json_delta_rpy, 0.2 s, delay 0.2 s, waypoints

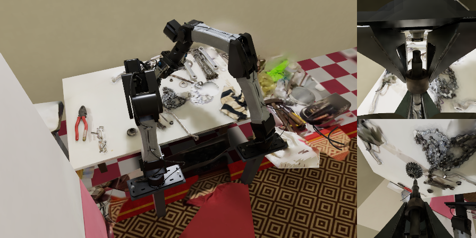R 407 63 162, 6 57 -82, -84 -42 -35, 33. L 407 85 140, 56 -70 -45, -83 -42 -38, 15. Camera -441 303 856, 62 -23 -75, -35 -94 0

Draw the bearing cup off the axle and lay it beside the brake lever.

{"right": {"position": {"x": -3.8, "y": -23.0, "z": 37.8}, "rotation": {"roll": 0.4, "pitch": -0.4, "yaw": -0.1}, "grip": 0.00}, "left": {"position": {"x": 1.4, "y": 1.9, "z": -1.0}, "rotation": {"roll": 0.5, "pitch": -0.3, "yaw": 0.7}, "grip": 0.00}}
